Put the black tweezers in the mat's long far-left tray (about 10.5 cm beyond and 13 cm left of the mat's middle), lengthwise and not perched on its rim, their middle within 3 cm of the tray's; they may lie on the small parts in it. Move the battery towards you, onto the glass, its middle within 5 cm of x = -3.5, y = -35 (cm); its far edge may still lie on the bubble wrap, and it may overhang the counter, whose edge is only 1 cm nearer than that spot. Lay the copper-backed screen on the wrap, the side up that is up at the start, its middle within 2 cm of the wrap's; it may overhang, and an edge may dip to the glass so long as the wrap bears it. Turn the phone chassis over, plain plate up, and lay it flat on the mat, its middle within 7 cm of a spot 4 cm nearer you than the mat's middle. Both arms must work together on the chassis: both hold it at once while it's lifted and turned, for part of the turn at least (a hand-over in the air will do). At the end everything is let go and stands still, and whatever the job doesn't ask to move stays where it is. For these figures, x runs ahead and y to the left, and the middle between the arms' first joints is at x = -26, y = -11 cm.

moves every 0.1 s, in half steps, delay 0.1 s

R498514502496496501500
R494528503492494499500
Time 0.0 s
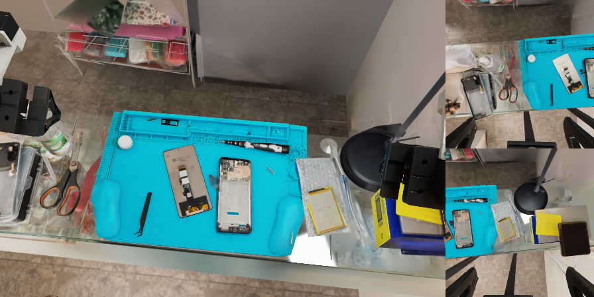C562 R569612299509588547599498483093 L430615328504588548599503485093

R487566508480484499495
R480594512469476499495
R476628516457466499492
R475646520453462496494
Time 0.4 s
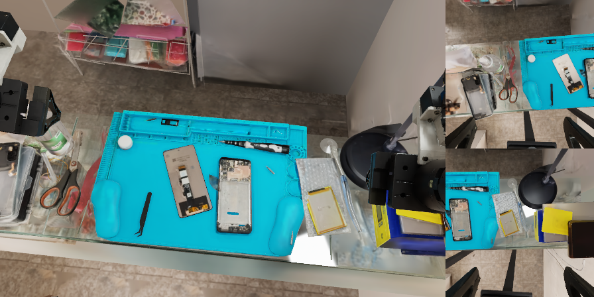C562 R566622301504593537600499492088 L430615328504588548599503485093

R475654519451458496492
R475652519450456494494
R483650517457460495493
R486652513461462495500
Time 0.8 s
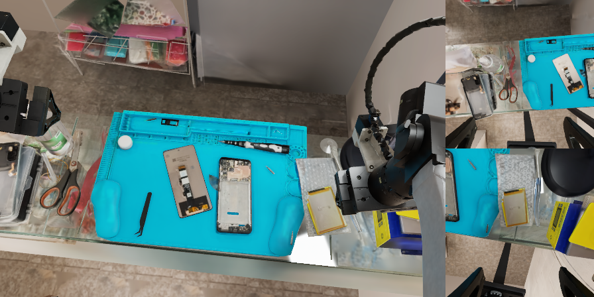C562 R561648305498599510599501513078 L430615328504588548599503485093

R493642505475474496500
R497630505489484496500
R501592506499492496500
R502562512505496495500
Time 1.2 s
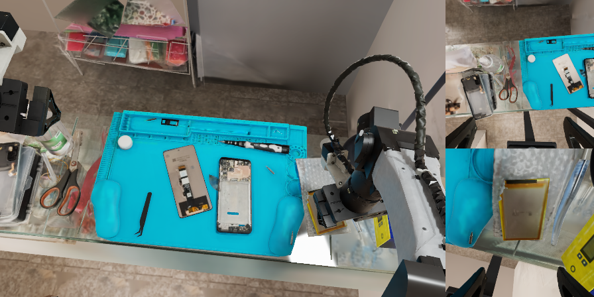C562 R559671305498600494597503524075 L430615328504588548599503485093

R502530514505496495500
R499514508
R498508500
R499508492494498499500
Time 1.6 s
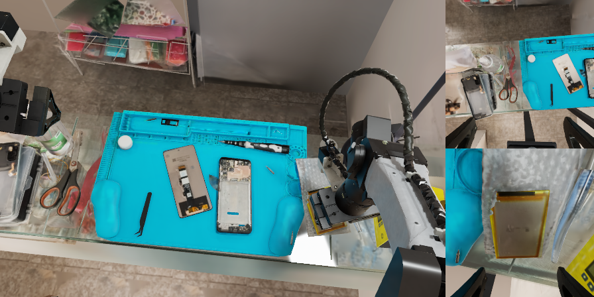C562 R560676308500600499597500525075 L430615328504588548599503485093

R498508488492498499500
R498508486492498501500
R498506486492498501500
R496502489494498501500
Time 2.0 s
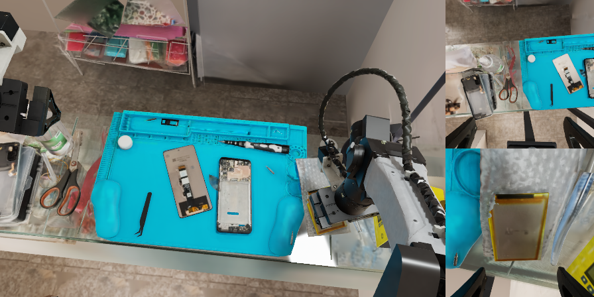C562 R560677308500600499597500525075 L430615328504588548599503485093

R496500489494498501500
R499500492
R499500494
hold
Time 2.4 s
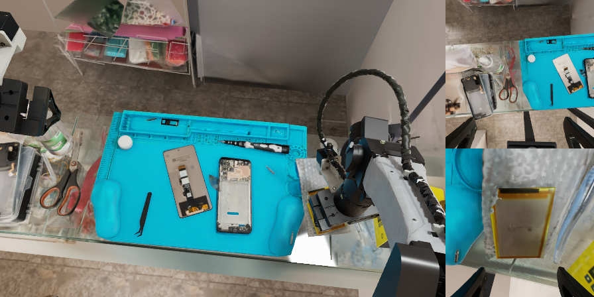C562 R559677306500600496596501526075 L430615328504588548599503485093

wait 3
R499508504
R497516507502502500500
R497526509
R495530509
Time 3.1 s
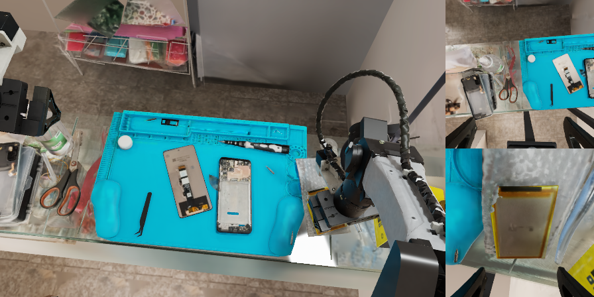C562 R559678306500600496596501527075 L430615328504588548599503485093

R497530509
R499528508
R500526510504504499500
R500526510504504499500
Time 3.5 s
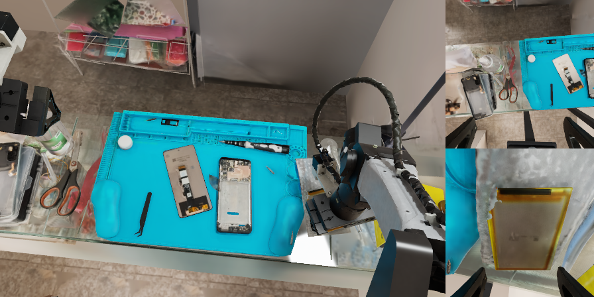C562 R559683306500600495596502527075 L430615328504588548599503485093

R502520510504504499500
R501512508504504499500
R501506508504504499500
R501504506504504499500
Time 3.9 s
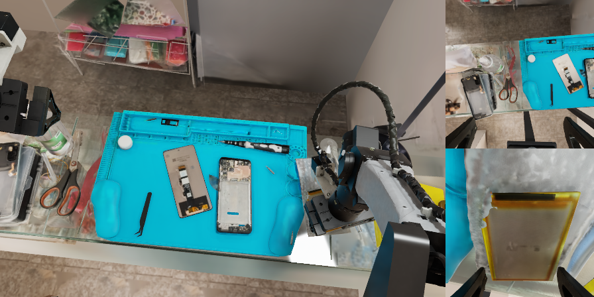C562 R559685306500600495596502527075 L430615328504588548599503485093

R499504504
R499504504
R500502502
R500502502
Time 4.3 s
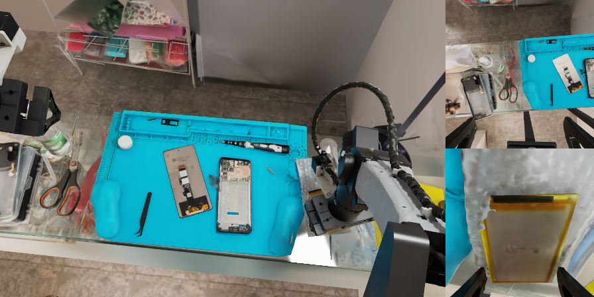C562 R559685307500600496596501526075 L430615328504588548599503485093

hold
hold
hold
R500500502500500500476
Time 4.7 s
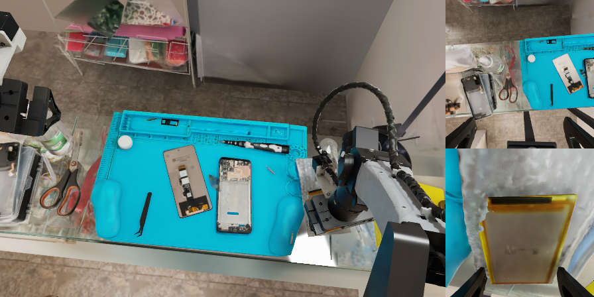C562 R559685307500600496597501525075 L430615328504588548599503485093

R500500502500500500476
R498500500500500500487
R498500500500500500487
R498500500500500500487
R498488500
R498474500
R503456493500486500490
R506440487500472500490
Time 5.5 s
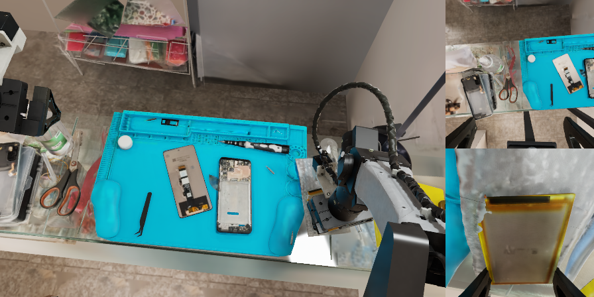C562 R559685307501600496597500525065 L430615328504588548599503485093

R515442479502440500490
R524448474504414501490
R531464466504394501490
R531478456502384500490
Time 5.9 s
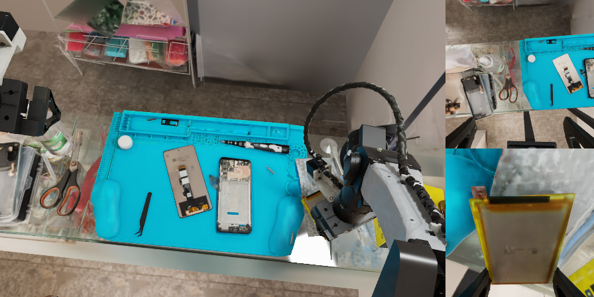C562 R560680305501600496587501550065 L430615328504588548599503485093

R528486449500376500490
R526486453500372500490
R529484458502374500490
R528486461502378500490
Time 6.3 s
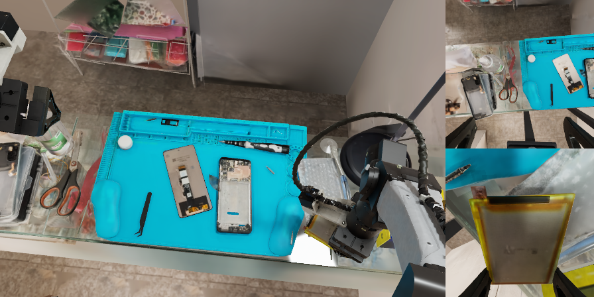C562 R563680299502600496547502588065 L430615328504588548599503485093

R521500468502402500490
R516512477504424499490
R512522490504450499490
R510526498504470499490
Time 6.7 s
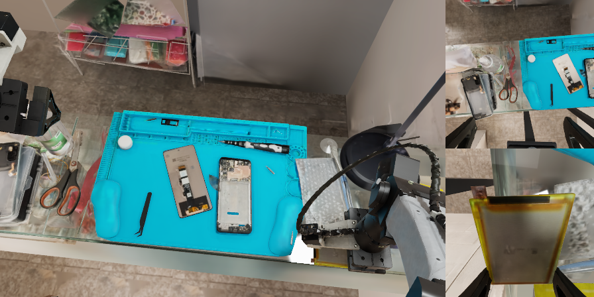C562 R565682294502600497505503600065 L430615328504588548599503485093

R509522505504484499490
R507522503502492500490
R506514499
R506506499
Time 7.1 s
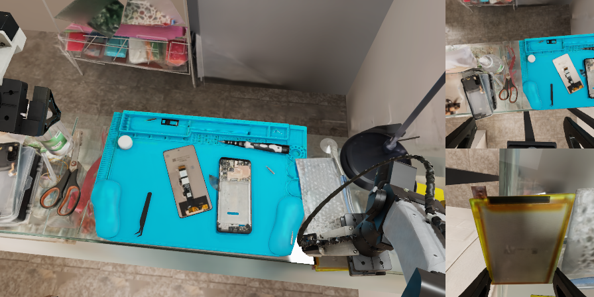C562 R565686294503600499497501600065 L430615328504588548599503485093

R506500497
R505498495
R503498493
R503498491
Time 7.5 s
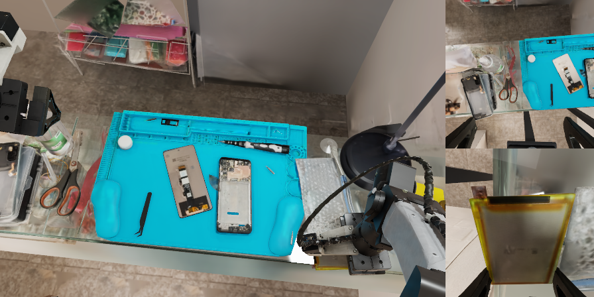C562 R565687295503600500496500600065 L430615328504588548599503485093

R503498491
R501498492
R499498494
R497498494
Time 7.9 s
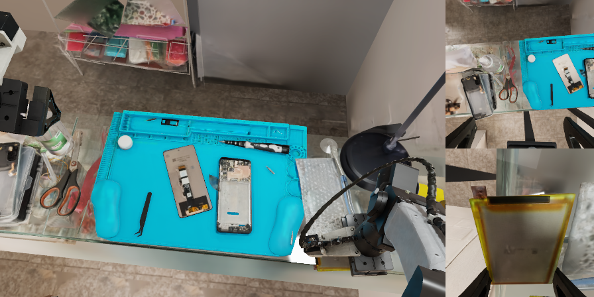C562 R566687295503600500496500600065 L430615328504588548599503485093

hold
hold
hold
hold
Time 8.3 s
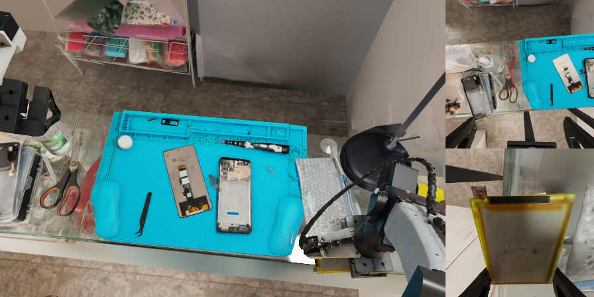C562 R566687294502600498495502600065 L430615328504588548599503485093

hold
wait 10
R501498504502500500514
R501500504502500500511
R501498504502500500508
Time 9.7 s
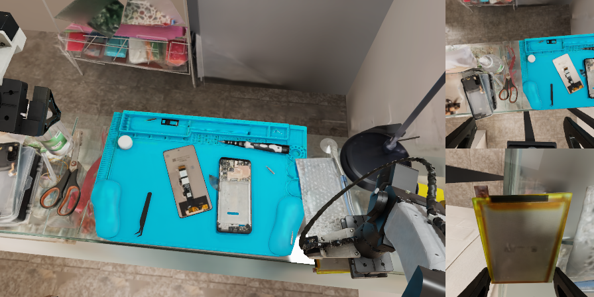C562 R566687294502600498495502600071 L430615328504588548599503485093

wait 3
R500486502
R501474504
R500444502
R498422498
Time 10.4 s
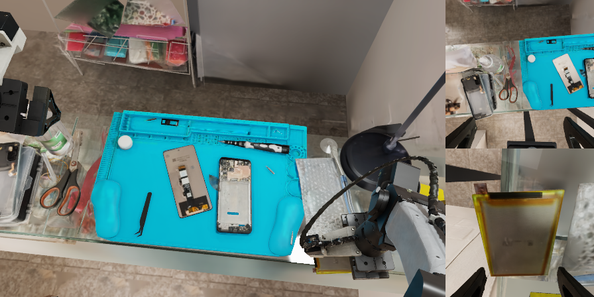C562 R566685295503600500495500600075 L430615328504588548599503485093

R455418500496518503494
R413424501494538503494
R363458503491562506491
R341484505489584506493
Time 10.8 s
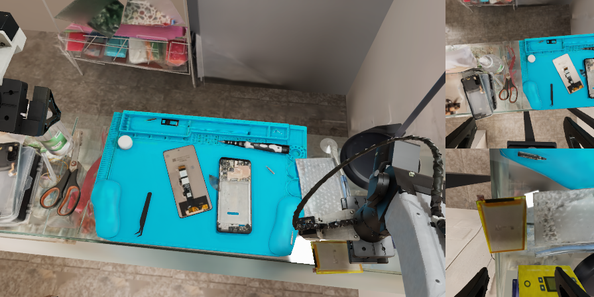C562 R559671299504600504502496600069 L430615328504588548599503485093

R337502510491600506489
R341506519492610503493
R342510527492616503490
R341510531494618501493
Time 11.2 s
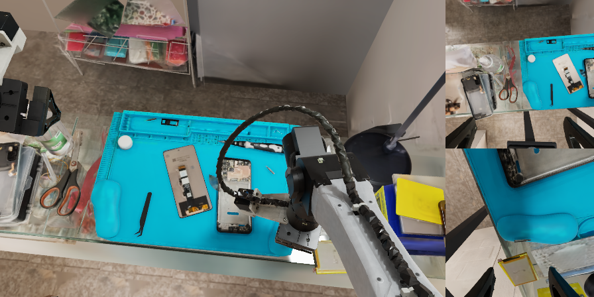C562 R536670301503600501531499595057 L430615328504588548599503485093

R339510532496618501489
R339510532496616501493
R341512531496616501490
R343514531496616499493
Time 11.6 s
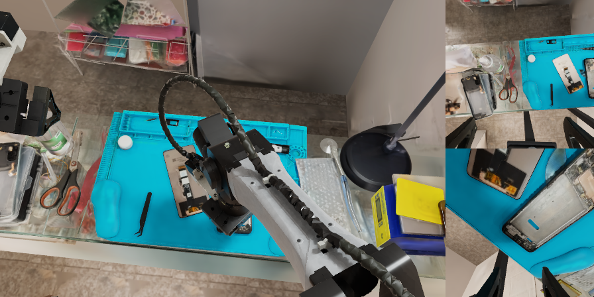C562 R506670307501600499576500566043 L430615328504588548599503485093

R343514529496614499489
R344516527495612497492
R362526522493604497491
R381540516493596495494
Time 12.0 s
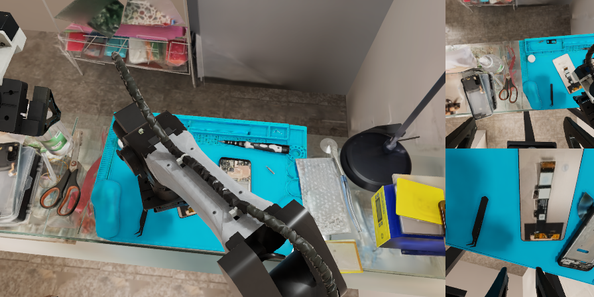C562 R477670312498600499598502522029 L430615328504588548599503485093

R434554503491570493500
R471560497492546491500
R499548492494526491500
R501534496497514492500
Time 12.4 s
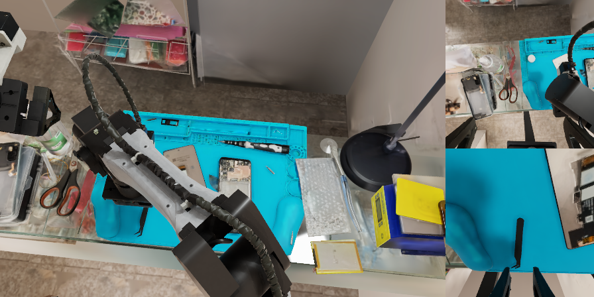C562 R464675313497600497600502491025 L430615328504588548599503485093

R504528499499508494500
R504528499499506494500
R504528499499504494500
R504528499499502494500
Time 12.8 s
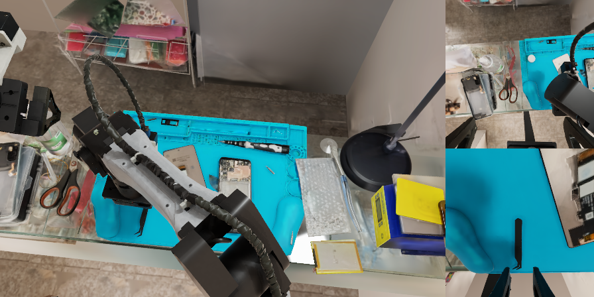C562 R464675313498600497599502487025 L430615328504588548599503485093

R504528499499502494500
R504524499499500494500
R502512502
hold
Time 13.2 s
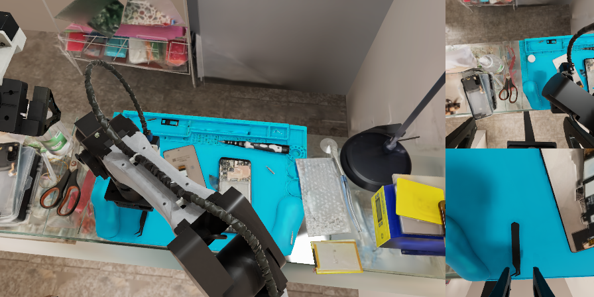C562 R465679312500600495599500486025 L430615328504588548599503485093

R500496502
R500496500
R498496500
hold
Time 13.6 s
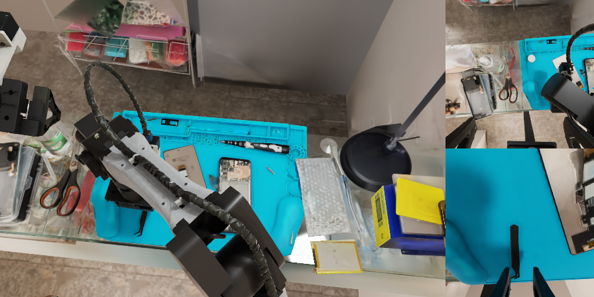C562 R465679313500600496599499486025 L430615328504588548599503485093

hold
hold
hold
R500496500
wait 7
R494504501
R490512500
R488522502
R488530502
R490538504
R494544503
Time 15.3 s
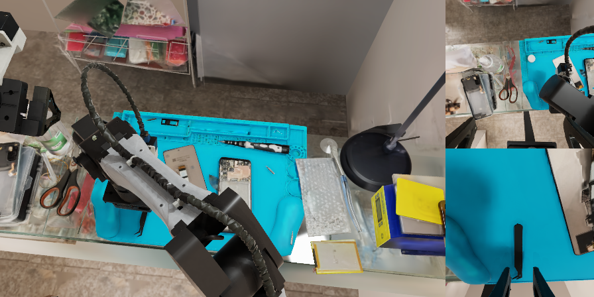C562 R464680313500600497599500487025 L430615328504588548599503485093

R498550500
R500552498
R500542498
R500532498
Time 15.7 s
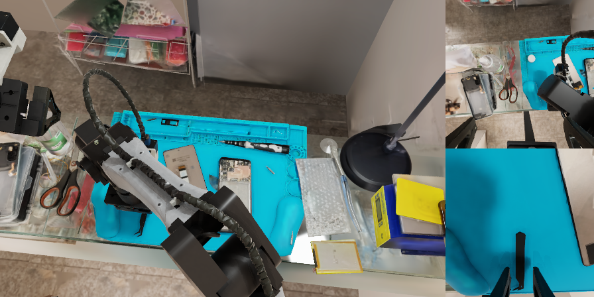C562 R463683313500600497599500487025 L430615328504588548599503485093

R498524500
R500524498
R500522498
R502522498
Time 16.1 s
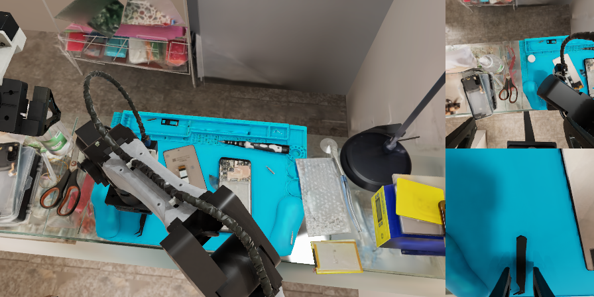C562 R463684313499600497599500487025 L430615328504588548599503485093

R501520496
R501514496
R502510498
R502508498
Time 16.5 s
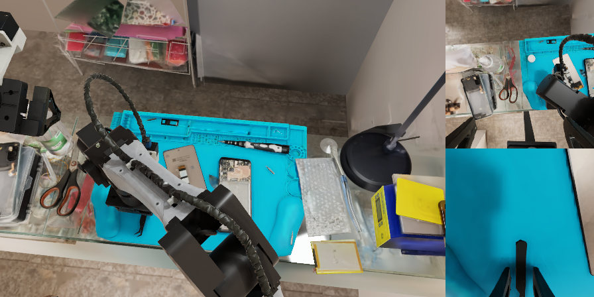C562 R463686313500600497599500486025 L430615328504588548599503485093

R500508498498502498475
R502508498498502498475
R504508497498502498489
R504508497498502498489
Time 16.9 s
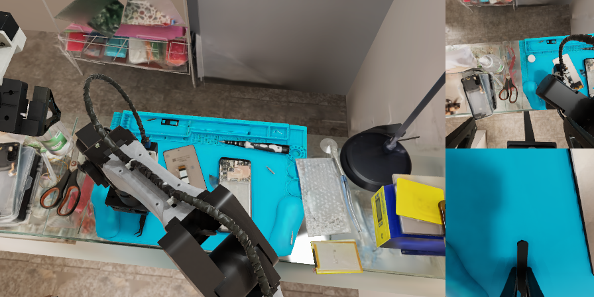C562 R463686313499600497599500486011 L430615328504588548599503485093

R504508497498500498489
R504494497
R504480497
R502446502
R501410508
R493406540511472502490
R489418567521442505490
R494450586526416500490
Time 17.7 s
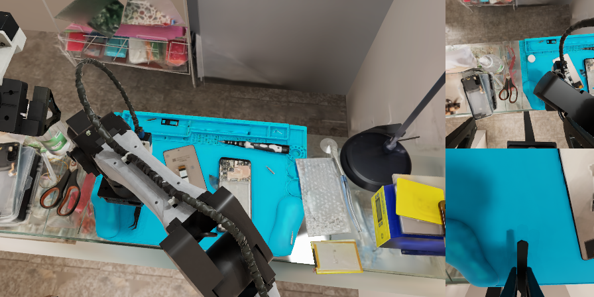C562 R461679315500600497599500488011 L430615328504588548599503485093

R501476601529404493490
R503482615535400490490
R504474619538396487490
R500462622542394487490
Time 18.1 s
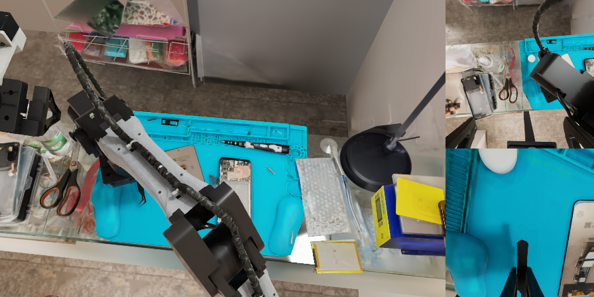C562 R460679330500600509594497533011 L430615328504588548599503485093

R497454624546394484490
R500452622547394478490
R505452623548396474490
R510454618547400468490
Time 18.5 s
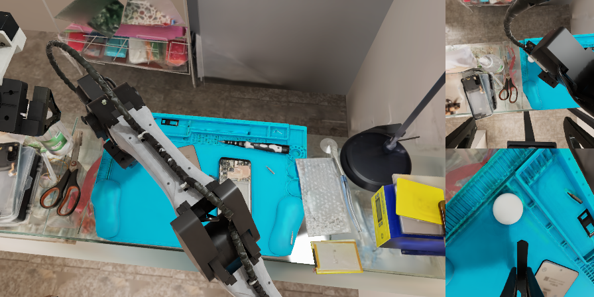C562 R460678345500597523572484568011 L430615328504588548599503485093

R516452615547404464490
R514460595541420469490
R509468578534434476490
R503480554526456485490
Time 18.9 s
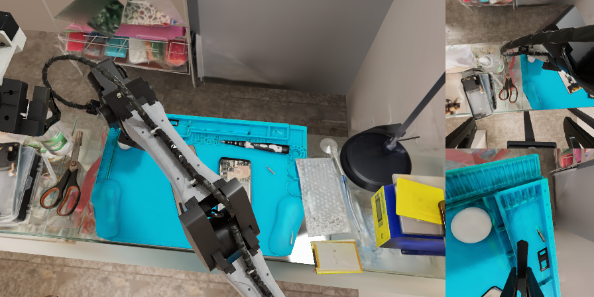C562 R462680361501592539527462589011 L430615328504588548599503485093

R495470543524472498490
R493458542523486504490
R493458540519492507490
R493458540520496509490
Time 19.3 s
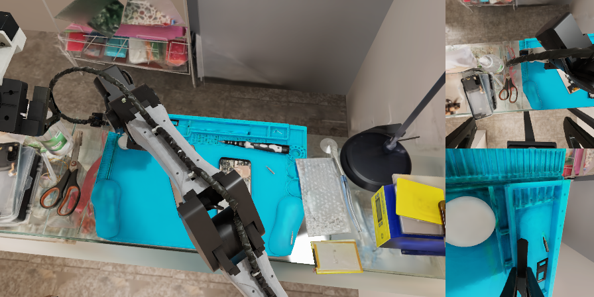C562 R462683362501591541512459590011 L430615328504588548599503485093

R493458540520496509490
R495458539518498509490
R495458539518498509490
R495458539518498509490
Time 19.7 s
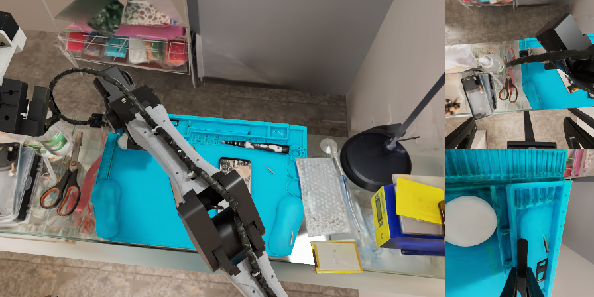C562 R462683362501591541511459590011 L430615328504588548599503485093

R493458540518498509490
R495458529518498509490
R497458521518498509490
R499456508518498509490
R501454496516498509490
R497446505514498508490
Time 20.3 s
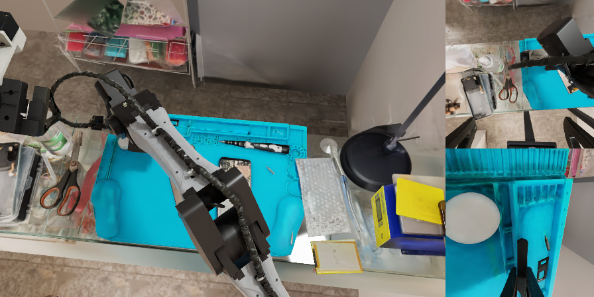C562 R463683361501590543511457589011 L430615328504588548599503485093

R491436518514500510490
R486438537514500510490
R486444547514500510490
R486458547512500508490
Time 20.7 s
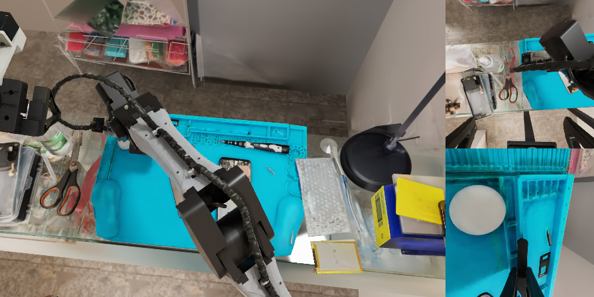C562 R462681361500589545511455589011 L430615328504588548599503485093

R495476539507498505490
R503478528
R506470521505498503490
R503458518507498505490
